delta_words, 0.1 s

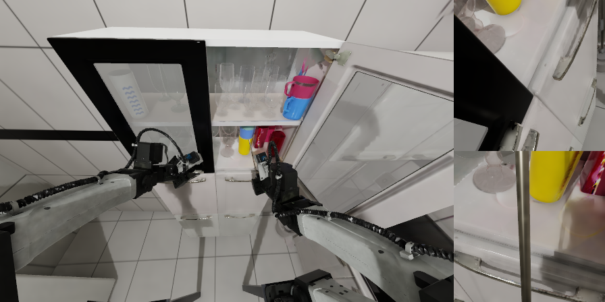R 134 468 327, -20 51 84, 94 -13 31, 4. L -120 451 330, 61 58 54, 44 32 -84, 43. Camera 582, 1 72 70, 100 -2 0

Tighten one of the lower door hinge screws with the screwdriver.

R left 2 down 6 near 12 tipnear 5 cw 10 tipleft 23 close 4 L right 44 down 4 away 4 tipaway 17 cw 14 tipright 1 close 1
